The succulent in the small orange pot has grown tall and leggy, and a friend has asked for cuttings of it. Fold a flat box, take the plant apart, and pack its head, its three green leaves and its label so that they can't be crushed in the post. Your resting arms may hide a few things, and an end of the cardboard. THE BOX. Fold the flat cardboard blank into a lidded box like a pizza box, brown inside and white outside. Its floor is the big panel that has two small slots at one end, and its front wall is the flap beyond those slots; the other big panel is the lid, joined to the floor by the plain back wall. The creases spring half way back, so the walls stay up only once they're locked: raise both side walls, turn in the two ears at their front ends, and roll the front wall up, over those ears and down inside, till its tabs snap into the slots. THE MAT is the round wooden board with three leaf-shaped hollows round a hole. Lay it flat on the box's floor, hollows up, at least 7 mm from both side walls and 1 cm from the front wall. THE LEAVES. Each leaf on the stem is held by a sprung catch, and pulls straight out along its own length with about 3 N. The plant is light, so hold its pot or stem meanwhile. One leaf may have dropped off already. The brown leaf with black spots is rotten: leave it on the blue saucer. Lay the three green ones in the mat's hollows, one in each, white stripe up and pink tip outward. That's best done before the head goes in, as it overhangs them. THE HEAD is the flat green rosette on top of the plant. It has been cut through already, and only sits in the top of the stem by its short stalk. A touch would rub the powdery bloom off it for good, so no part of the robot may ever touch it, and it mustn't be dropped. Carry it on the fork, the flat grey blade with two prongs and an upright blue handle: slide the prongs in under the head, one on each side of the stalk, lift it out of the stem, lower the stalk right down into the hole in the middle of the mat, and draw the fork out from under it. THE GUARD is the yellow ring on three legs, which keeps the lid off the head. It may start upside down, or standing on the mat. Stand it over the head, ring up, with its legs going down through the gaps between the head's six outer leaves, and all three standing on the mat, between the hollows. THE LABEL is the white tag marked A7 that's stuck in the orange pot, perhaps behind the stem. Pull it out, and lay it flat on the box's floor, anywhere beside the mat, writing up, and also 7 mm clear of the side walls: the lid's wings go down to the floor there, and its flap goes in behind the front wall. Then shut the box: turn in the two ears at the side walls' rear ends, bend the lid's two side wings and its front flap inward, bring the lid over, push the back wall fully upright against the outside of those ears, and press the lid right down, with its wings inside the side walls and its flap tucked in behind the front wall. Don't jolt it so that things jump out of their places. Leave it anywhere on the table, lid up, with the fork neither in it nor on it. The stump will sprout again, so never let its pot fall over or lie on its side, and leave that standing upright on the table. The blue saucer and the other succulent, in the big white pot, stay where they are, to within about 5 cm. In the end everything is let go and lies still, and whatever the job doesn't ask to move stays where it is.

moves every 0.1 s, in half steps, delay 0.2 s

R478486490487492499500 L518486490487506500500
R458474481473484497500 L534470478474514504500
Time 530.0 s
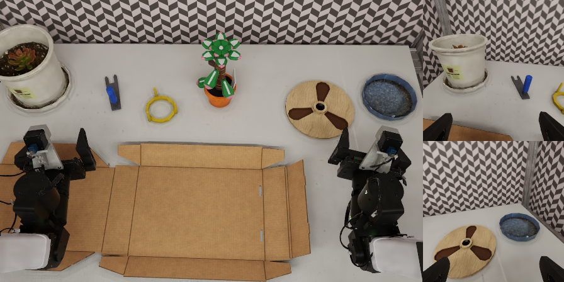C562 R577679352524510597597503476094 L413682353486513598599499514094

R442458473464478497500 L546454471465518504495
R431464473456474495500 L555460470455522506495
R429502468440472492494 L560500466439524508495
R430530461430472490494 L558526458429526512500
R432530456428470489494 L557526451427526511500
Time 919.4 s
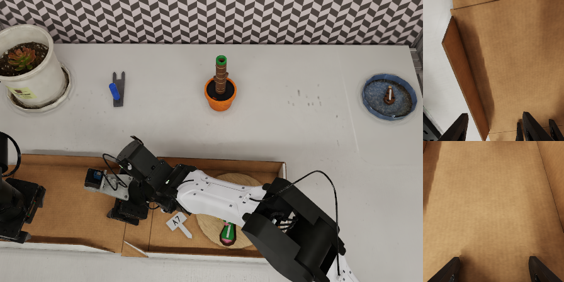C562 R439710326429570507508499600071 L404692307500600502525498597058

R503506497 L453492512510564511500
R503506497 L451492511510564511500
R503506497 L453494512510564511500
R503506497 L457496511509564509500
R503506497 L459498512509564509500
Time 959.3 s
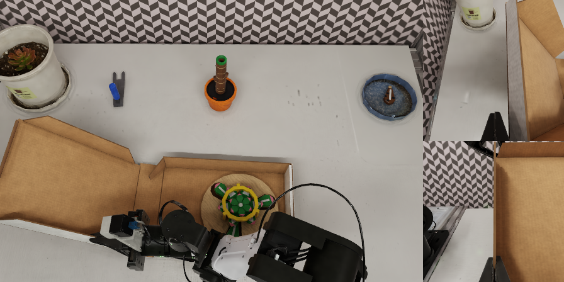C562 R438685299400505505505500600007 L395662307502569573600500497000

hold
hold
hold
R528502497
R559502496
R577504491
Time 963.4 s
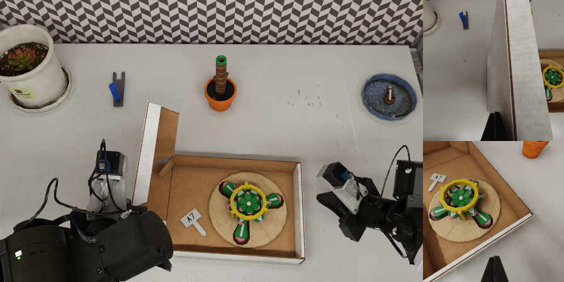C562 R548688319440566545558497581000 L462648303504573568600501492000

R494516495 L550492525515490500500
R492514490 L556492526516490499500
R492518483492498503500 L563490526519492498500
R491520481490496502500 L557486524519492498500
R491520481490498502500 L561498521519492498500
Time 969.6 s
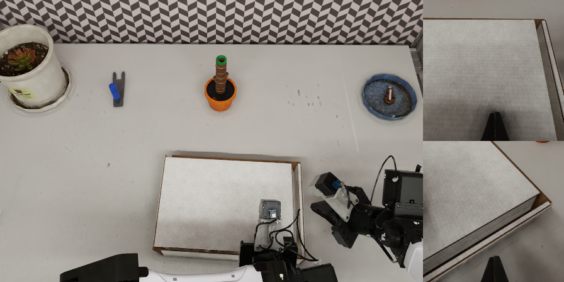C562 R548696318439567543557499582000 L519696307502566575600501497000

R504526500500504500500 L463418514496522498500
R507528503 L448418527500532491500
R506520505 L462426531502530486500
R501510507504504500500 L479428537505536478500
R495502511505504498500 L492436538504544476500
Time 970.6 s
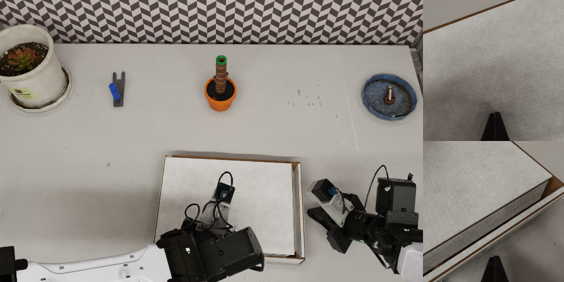C562 R547703317440567543559501581000 L492693309511579560593513465000

R492498507 L490430542512548475500
R494496508 L496432538513542477500
R499496506 L489428543514544478500
R501496507 L488430541514550478500
R502494505 L490436537516544479500
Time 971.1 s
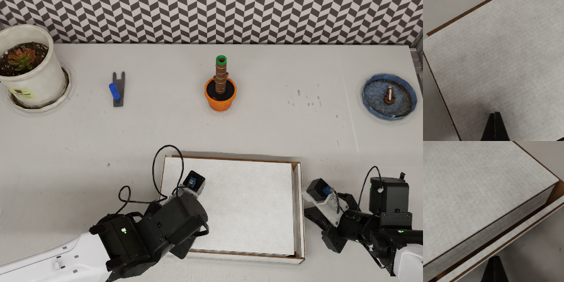C562 R545703317440567543559501581000 L479693312524584549584508446000

R502496505 L479434541518546480500
R500496504 L476436538517552481500
R500496504 L482438536516546483500
R501498503 L472438538518548484500
L470438537519556487500
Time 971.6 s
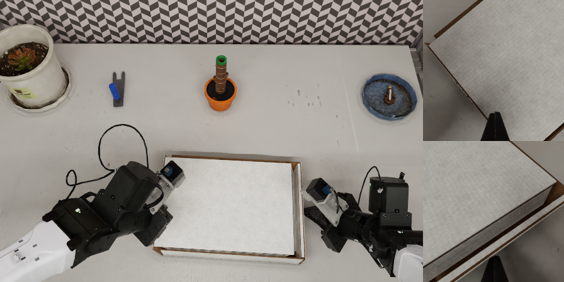C562 R545703318441568544560500580000 L468692316536586537571501430000

L477434540522548486500
L474430547525550485500
L468436547524556487500
L471442548525548489500
L475466546526548490500
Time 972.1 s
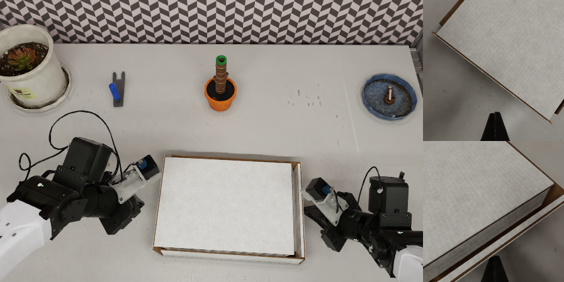C562 R545702318441567545560499580000 L457691318545587521554493416000

L483490538526550492500
L500518539526540492500
L513528543530526492500
L528520544535518492500
L541514545535512492500
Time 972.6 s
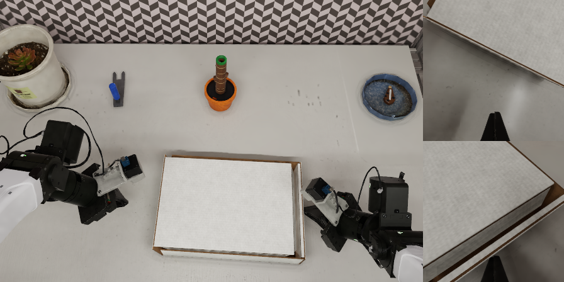C562 R545702318441567545560499580000 L449696319550586506535486407000

L549502555535508492500
L550496558535504492500
L539484559532500493500
L534476560530498492500
L534468560529498494500
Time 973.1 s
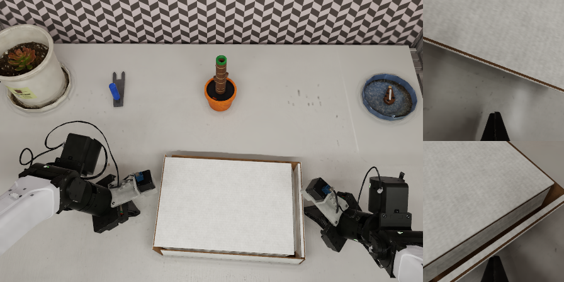C562 R545702318441567545560499580000 L454705317552585504527488405000

L535468553528498495500
L533468552527498495500
L531468553527498495500
L531468553527496495500
L531466553528498495500
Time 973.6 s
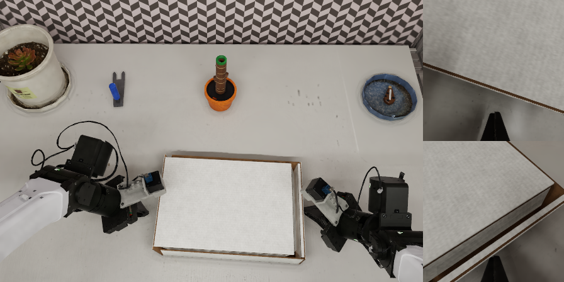C562 R545702318441567545560499580000 L458706317553585504527488404000

L526466554528498495500
L519466555528498495500
L516466556528496495500
L516466556527498495500
L515466553527498495500
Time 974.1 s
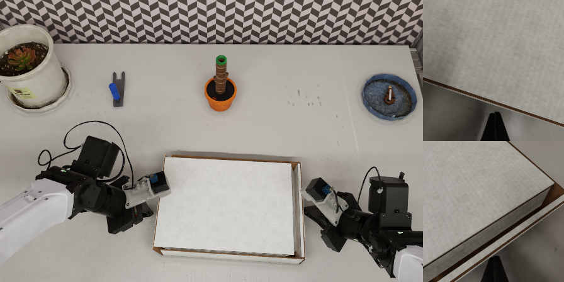C562 R545702318441567545560499580000 L461706317552585505527488405000

L515466553527498495500
L516466551527500495500
L513468543522500495500
L509474533518500495500
L505482518512500499500
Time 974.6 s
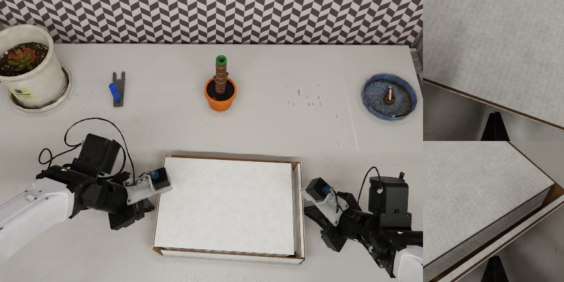C562 R545702318441567545560499580000 L462704321553584510528493404000

L503490508507500499500
L501494503
hold
hold
hold
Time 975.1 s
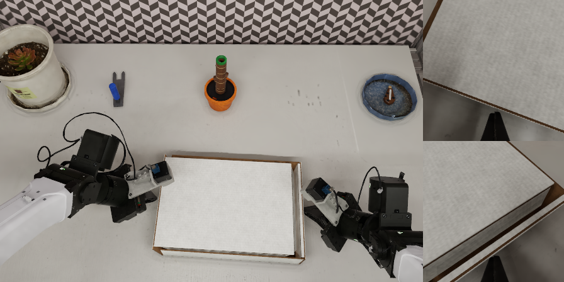C562 R545702318441567545560499580000 L463702324554583516528500404000

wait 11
L505502498
L512500499
L514500498
L516500499
L516500503
L515500505
L520498505
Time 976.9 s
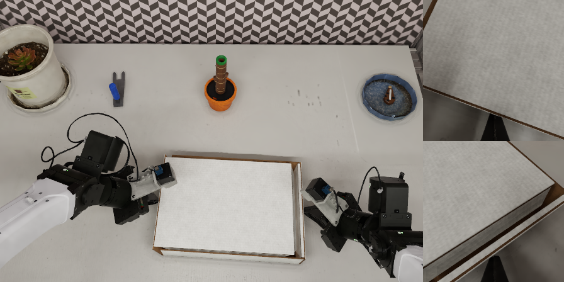C562 R545702318441568545560499580000 L464702323554583514528499404000

L523498506
L523496506
L525496507
L530496507
L532496508
